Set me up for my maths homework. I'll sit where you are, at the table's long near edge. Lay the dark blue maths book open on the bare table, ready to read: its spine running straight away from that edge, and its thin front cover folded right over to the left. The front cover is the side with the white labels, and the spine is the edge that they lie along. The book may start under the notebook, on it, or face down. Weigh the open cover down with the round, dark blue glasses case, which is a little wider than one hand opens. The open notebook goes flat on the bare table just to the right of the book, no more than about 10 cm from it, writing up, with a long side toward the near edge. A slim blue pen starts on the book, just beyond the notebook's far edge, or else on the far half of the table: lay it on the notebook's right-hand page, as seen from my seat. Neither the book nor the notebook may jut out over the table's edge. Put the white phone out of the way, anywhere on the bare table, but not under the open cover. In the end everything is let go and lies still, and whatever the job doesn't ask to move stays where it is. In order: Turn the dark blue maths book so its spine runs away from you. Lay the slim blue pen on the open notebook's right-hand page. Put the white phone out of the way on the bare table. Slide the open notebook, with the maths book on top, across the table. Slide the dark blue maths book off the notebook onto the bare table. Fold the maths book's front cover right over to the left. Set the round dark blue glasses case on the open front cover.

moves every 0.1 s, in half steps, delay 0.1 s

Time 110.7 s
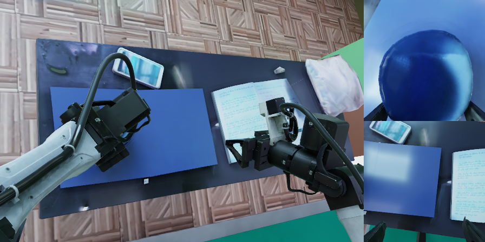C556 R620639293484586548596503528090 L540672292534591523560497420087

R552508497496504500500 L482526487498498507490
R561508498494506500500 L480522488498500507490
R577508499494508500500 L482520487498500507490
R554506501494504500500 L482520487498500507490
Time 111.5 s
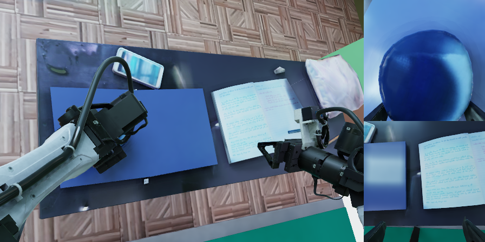C556 R644638292490586550599503514090 L539674292533592523561498421087

R525494514 L491508493
R503498514 L491508493
R499500513 L492506495499500503514
R501500513 L494504496498500501506
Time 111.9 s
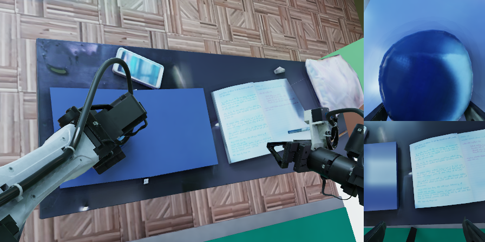C556 R649637292491586550599502514090 L539674291532592523561499421087

R501500513 L497502497
R502500512 L503496501
R501500508 L503496501
R500500504 L503496501
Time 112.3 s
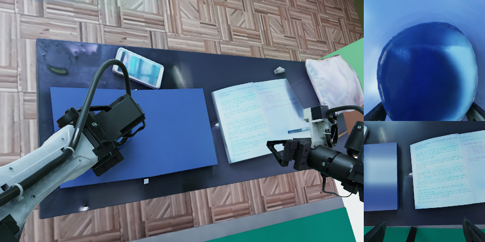C556 R649637293490586549599503514090 L538675291531592522561499421091

L491494493
L479492484
L472482477
L470474477
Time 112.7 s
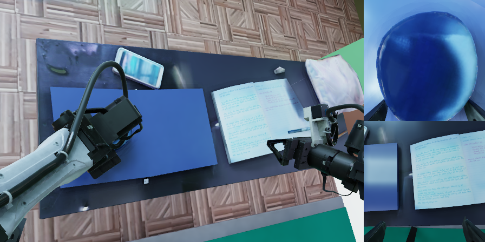C556 R649637294490587549599503514090 L535675288530593522561499421091

L476446483
L482424487506500493500
L490420497508500493500
L501404508511500489500
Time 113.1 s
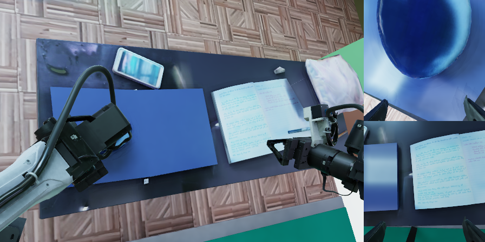C556 R649637294490587549599503514090 L527670281526595518561498421091

L502394510510500488500
L502394510512500487500
L510414515512502487500
L509426514512502487500
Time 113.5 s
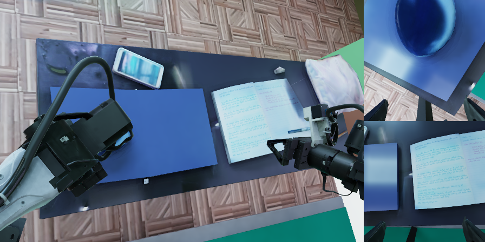C556 R649637294490587549599503514090 L524658279526595519562498421091

L506432510509502490500
L506430510509502490500
L509432514511502489500
L509442514511502489500
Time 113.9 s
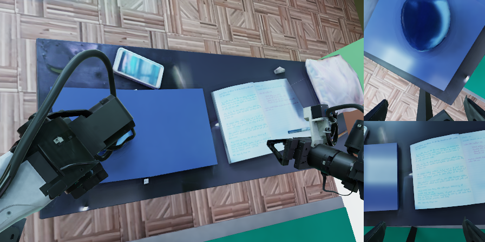C556 R649637294490587549599503514090 L522652278526595519562498421091

L509448514511502489500
L509450514511502489500
L509450514509502490500
L509450514509502490500
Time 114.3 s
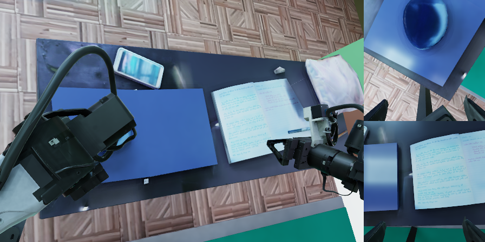C556 R649637294490587549599503514090 L521649277527595519562498421091

L511452513509502490500
L511458513509504490500
L514462514509504490500
L514466514509502490500
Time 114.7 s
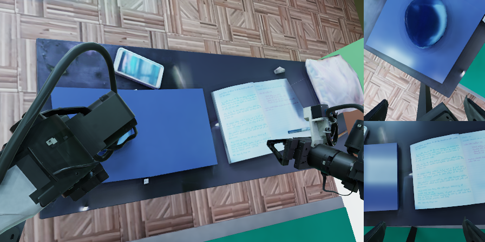C556 R649637294490587549599503514090 L521646277526595519562499421091

L514466514509502490500
L514468514509502490500
L514466514509502490500
L511474511507502491500
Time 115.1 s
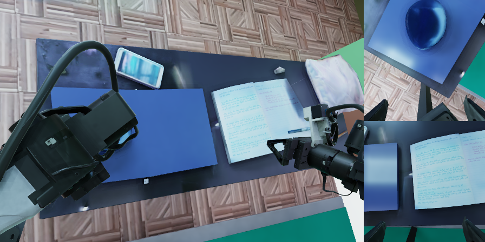C556 R649637294490587549599503514090 L521645277528594520561499421091

L507484508504502494500
L506494504
L505496502
L505498502
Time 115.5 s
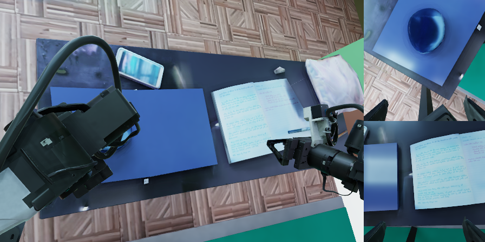C556 R649637294490587549599503514090 L522642278530593522561499421091

hold
hold
hold
hold
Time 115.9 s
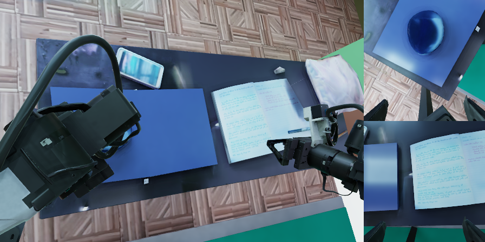C556 R649637294490587549599503514090 L522642278531592522561499420091

hold
hold
hold
hold
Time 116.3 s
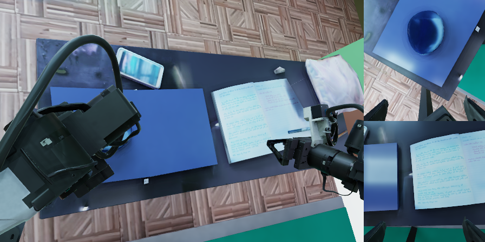C556 R649637294490587549599503514090 L522642278531592522561499420091

hold
hold
hold
hold
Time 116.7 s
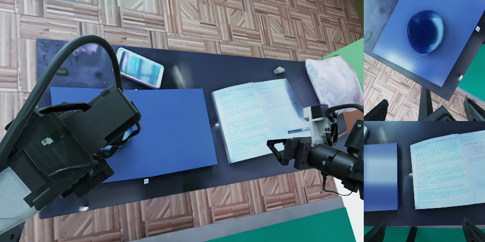C556 R649637294490587549599503514091 L522642278531592522561499420091

hold
hold
hold
hold
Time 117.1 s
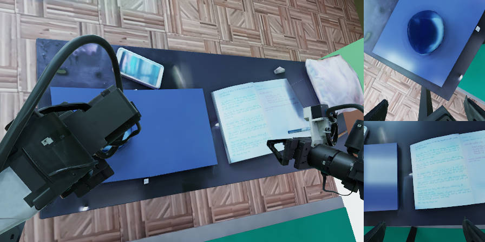C556 R649637294490587549599503514091 L522642278531592522561499420091

done
